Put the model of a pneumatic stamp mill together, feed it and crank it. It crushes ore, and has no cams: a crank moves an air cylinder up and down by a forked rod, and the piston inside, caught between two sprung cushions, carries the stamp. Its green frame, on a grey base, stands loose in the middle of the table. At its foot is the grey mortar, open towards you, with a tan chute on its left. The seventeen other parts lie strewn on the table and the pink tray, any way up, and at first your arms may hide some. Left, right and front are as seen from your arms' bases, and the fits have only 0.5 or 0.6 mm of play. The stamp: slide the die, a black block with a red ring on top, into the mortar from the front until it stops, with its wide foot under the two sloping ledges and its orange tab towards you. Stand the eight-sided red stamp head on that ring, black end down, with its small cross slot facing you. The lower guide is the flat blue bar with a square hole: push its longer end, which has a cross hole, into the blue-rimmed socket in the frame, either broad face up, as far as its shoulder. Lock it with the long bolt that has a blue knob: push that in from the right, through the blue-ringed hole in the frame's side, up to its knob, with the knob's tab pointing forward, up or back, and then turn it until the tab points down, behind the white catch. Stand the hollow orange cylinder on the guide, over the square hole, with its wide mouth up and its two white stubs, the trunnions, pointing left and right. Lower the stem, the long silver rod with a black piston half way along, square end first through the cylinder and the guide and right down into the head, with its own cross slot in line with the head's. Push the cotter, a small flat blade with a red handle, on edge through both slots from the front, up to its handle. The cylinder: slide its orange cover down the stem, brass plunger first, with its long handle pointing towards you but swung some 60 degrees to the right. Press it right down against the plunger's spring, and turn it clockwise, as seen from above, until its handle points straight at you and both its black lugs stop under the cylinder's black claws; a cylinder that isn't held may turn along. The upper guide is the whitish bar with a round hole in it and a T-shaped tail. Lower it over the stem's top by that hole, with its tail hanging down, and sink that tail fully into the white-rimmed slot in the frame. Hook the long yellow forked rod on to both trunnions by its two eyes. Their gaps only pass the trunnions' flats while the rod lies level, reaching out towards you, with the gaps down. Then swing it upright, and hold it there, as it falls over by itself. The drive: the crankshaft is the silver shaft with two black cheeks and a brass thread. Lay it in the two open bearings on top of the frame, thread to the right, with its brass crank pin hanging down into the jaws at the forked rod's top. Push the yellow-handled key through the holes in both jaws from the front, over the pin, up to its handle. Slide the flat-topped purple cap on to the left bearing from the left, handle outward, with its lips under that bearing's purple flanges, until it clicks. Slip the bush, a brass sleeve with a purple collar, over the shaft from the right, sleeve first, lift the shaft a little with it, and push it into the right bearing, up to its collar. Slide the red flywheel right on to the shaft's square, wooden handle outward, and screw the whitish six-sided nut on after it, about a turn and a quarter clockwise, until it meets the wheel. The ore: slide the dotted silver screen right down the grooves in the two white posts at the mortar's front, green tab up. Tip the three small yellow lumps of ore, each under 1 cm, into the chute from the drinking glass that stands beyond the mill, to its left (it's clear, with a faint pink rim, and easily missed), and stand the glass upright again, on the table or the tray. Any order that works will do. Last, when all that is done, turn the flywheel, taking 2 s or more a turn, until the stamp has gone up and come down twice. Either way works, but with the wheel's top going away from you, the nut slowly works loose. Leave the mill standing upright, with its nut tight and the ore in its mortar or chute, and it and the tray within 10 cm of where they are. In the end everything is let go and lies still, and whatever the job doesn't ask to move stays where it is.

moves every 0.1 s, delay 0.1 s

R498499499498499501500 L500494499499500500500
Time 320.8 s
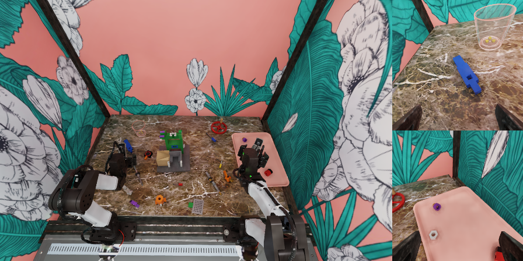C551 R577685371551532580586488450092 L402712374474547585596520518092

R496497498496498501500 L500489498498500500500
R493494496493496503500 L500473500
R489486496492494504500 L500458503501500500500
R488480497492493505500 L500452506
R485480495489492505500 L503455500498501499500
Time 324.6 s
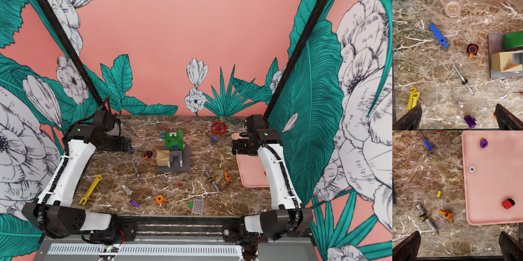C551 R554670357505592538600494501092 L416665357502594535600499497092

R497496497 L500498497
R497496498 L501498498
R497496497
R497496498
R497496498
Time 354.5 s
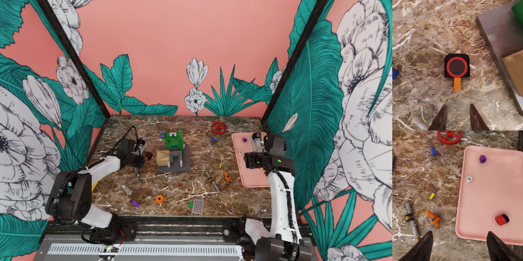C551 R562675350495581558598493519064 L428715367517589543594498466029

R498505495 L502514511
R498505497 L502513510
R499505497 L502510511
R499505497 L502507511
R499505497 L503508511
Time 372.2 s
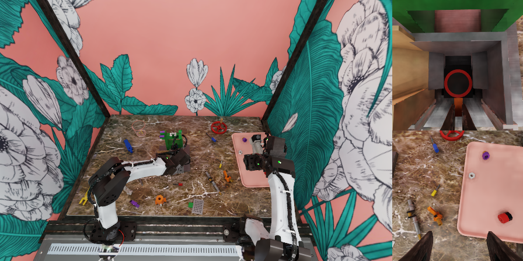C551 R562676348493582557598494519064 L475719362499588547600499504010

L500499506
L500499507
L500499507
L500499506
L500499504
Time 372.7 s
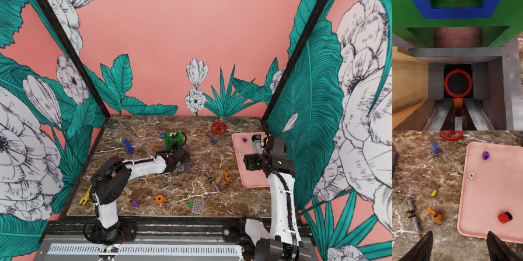C551 R562676348493582557598494519064 L475719365499588547600499504010

hold
hold
hold
hold
hold
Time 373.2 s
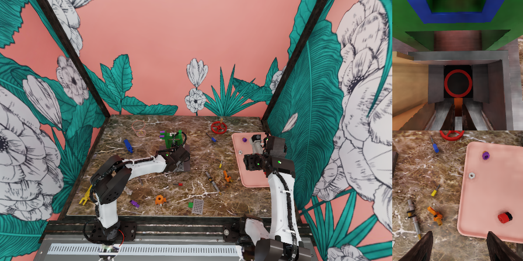C551 R562676348493582557598494519064 L475719365499589546600499504010

hold
hold
L500500501501500500514
L500500500501500500509
L500500500501500500507
L501500497
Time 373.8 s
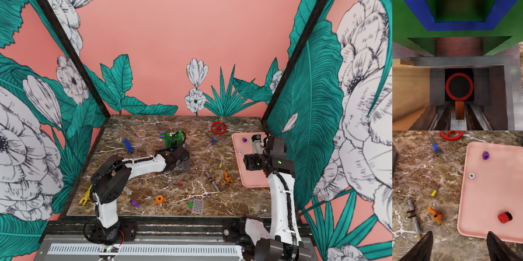C551 R562676348493582557598494519064 L475719366499589547600499504019

L502501495
L502501494
L502501494
L502501494
L502501494
L502501494
L500501495
L500501496
L500501496
L500501496
L500501496
L500501496
L499501496
L498501497
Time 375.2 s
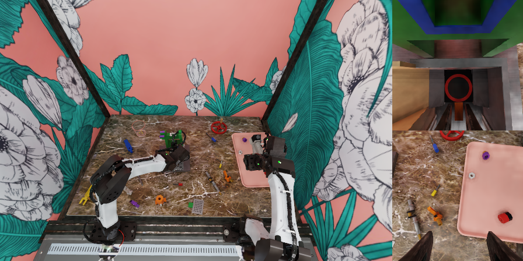C551 R562676348493582557598494519064 L475718366500588547600498504019

L498502498
L497501498
L498501498
L498496495
L499490493499499500500
L498484488
L498477485
L499474483
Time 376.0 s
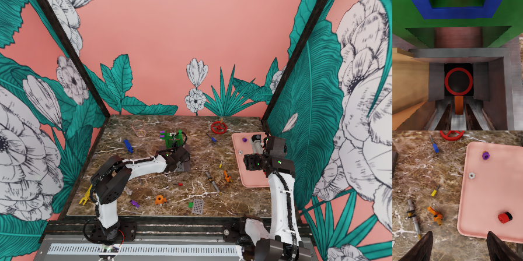C551 R562676348493582557598494519064 L475719364498589545600500504019

L499475482
L498481483
L495488487
L493493487
L492496487
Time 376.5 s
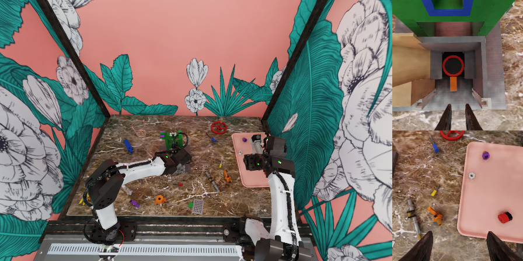C551 R562676348493582557598494519064 L477713359500588547600498504019

L493496485
L493495485
L493494488
L493494490
L493495490
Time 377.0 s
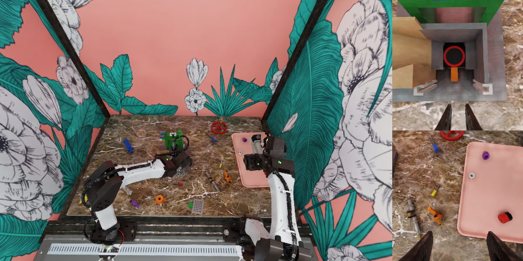C551 R562676348493582557598494519064 L477713356500589546600498504019

L493496491
L493496492
L493495495
L493495495
L493495495
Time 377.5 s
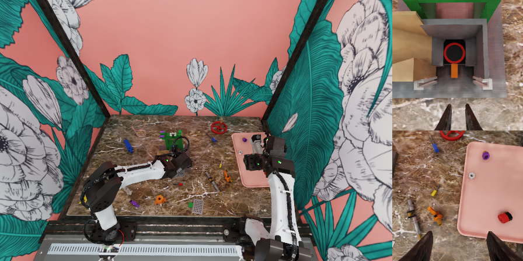C551 R562676348493582557598494519064 L477713354499589546600498505018

L493495495
L493495495
L493495495
L494496496
L496498498
L498501499
L499502499
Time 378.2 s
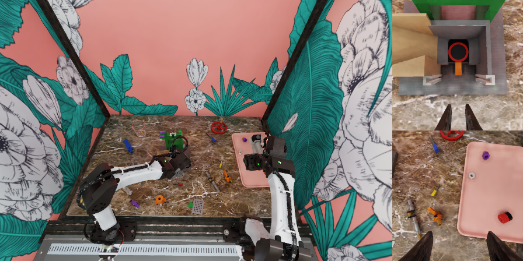C551 R562676348493582557598494519064 L476711353500588547600498505018

L499502499
L499502499
L499502499
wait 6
R503505502501502499486 L495496498497502500500
R505509503502505498486 L491493496495502499500
R509515503504509497493 L482485489493504499500
R512515503506513497500 L476479481491505498500
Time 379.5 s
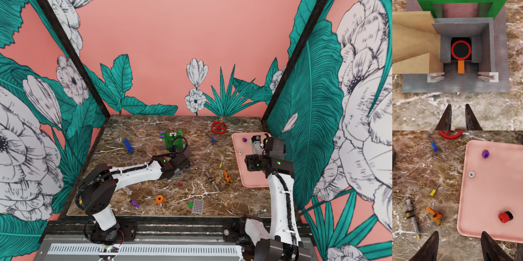C551 R562678348495582557598494518050 L474710352499589546600499504018

R513511505507513497500 L475480479491506498500
R514510507509516497500 L473481476490507498500
R516512508510518496500 L472485474489508498500
R515511507509517496500 L475490476489507499500
R517510507510518496500 L473488481490507499500
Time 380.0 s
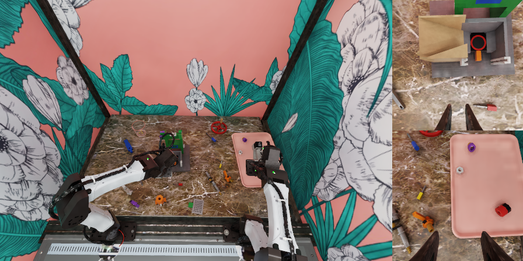C551 R566686347507579560600491501050 L463700346503591541600496501018

R518509509511519496500 L471486486491507498500
R517509508510518496500 L471487489491507498500
R517508507510518496500 L474481496495507498500
R517506508511518496500 L479478503497508497500
R518507507512519496500 L481472510500508496500
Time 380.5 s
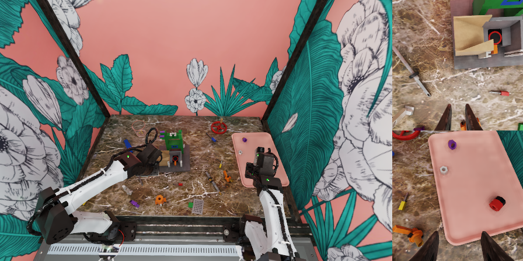C551 R571694348521575563598488481050 L450693344505593536600495499018

R514502507510514497500 L491475510501507496500
R515502507510515497500 L488474510502508496500
R515503507510516496500 L481477508501507497500
R516509505510517496500 L473476509501507498500
R517510504510519496500 L470473508503507498500
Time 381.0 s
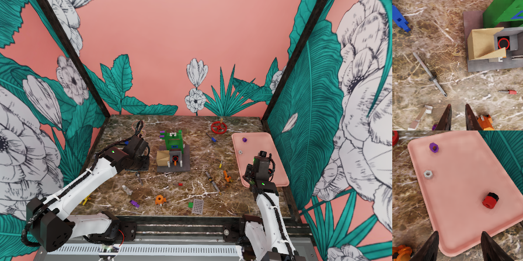C551 R576699348534570563593487465050 L439686347506593536600495497018

R519509504511520496500 L472472506504508499500
R519508505511520495500 L472473504505508499500
R519507504512520495500 L471472502505509500500
R519506504512520495500 L471472500506509500500
R519505504513520495500 L472472499506509500500
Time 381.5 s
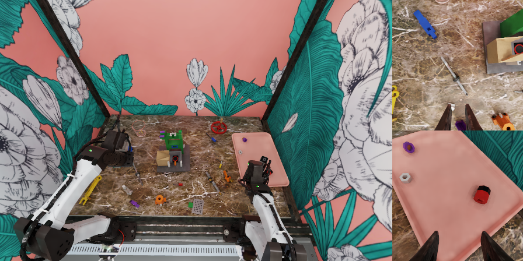C551 R581707348548566558584486447050 L423678348503592540600498497018

R519505504513520495500 L473472497507510501500
R519506504513521495500 L472471496508510502500
R517503504513519495500 L479475497507510501500
R517503504513519495500 L483485504509512500500
R518503504514519495500 L487496511511515499500
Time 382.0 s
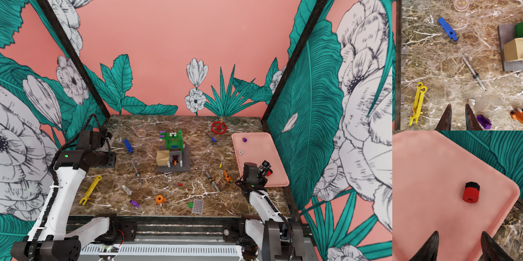C551 R587714348561560551571487430050 L408671344499589545600503495018

R515499504511515495500 L494500513510513498500
R515500504510513495500 L505504519509514496500
R516499506510512495500 L513503525509514494500
R514500504508510496500 L512500524509511494500
R515501504507507497500 L510500521507509495500
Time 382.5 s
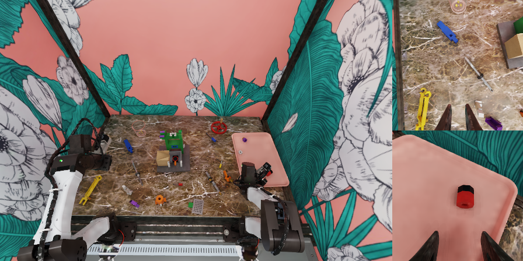C551 R591717350569555547561491421050 L404674344504588548599503487018

R516497504507506497500 L508497519507507496500
R515499505505505497500 L507496518506506496500
R512500506503503497500 L506497516506505496500
R508499505502501497500 L506497515505505496500
R507498505503501498500 L505494512505504497500
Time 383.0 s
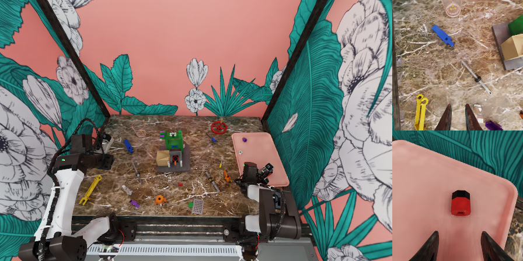C551 R596719351572553545556493417050 L406675346508587549598501482018

R506498505503501498500 L505491510505503497500
R506500504 L505488509505503497500
R505500503 L505487508505503497500
R504498502 L505488508505503497500
R503497502 L505487509505503497500
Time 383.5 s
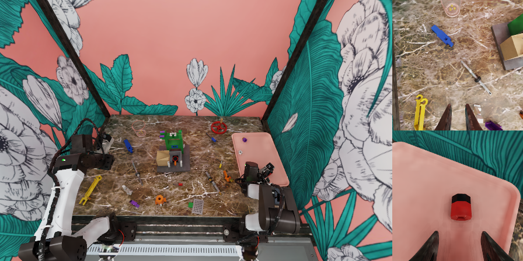C551 R597720353573552545556494417050 L406675346508587549598501482018

R503498501 L505487509505503498500
R503498501 L504487509505503498500
R503498501 L504487509505502498500
R503498500 L503487510505502498500
R503498500 L503487510505502498500
R503498500 L503486510505502498500
R503498500 L503486510505502498500
R503498500 L503487510506502498500
R502499500 L503488510505502498500
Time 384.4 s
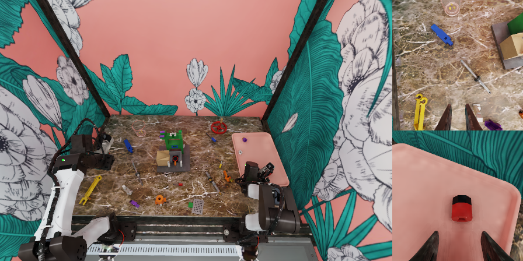C551 R597719353573551546556494417050 L406675346509587549598500482018

L503488510505502498500
L503488510505502498500
L503488510505502498500
L503488510505502498500
L503489509505502498500
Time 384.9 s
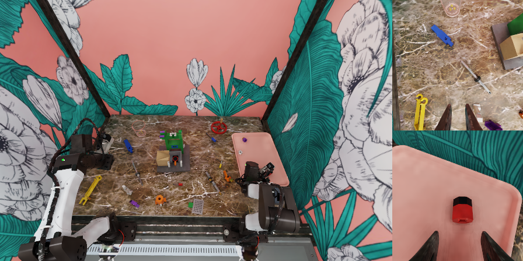C551 R597719353573551546556495417050 L406674346509587549598501482018

R501500499 L503492508504502498500
R501500499 L502496506503502498500
L502497506502502498500
L502497506
L501497506
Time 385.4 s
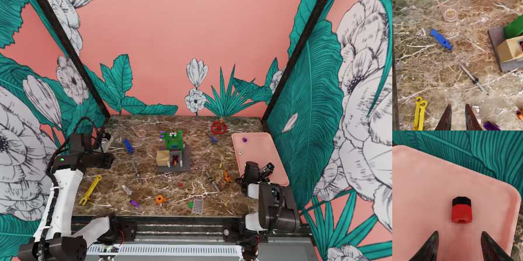C551 R597719353573550545555494417050 L407673347511586551598499481018

L501497505
L501497505
L500497505
L500497505
L500497505
L500497505
L500498504
L500498504
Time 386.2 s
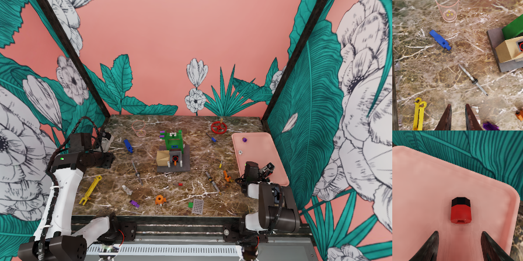C551 R598719353574550545555494417050 L407673347512585551598499480018

L500498503
L500498503
L500498503
L500499503
L500499503
L500499502
L500499502
L500499502
L500499502
L500499502
L500499502
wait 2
